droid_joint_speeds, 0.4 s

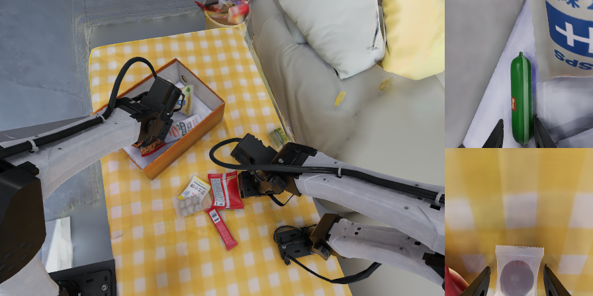R joints 38 82 39 -46 0 41, 164 -177 16, 2 2 -100, -4 -100 -2, 57. L joints -38 121 82 -31 -25 -2, 411 86 23, 50 15 -85, -41 -83 -39, 30. Camera 90 -17 612, 32 -15 -93, -19 -98 9

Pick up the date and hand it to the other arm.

[0.01, 0.00, 0.00, -0.01, 0.00, 0.01, 0.47, 0.00, 0.00, 0.00, 0.00, 0.00, 0.00, 0.67]
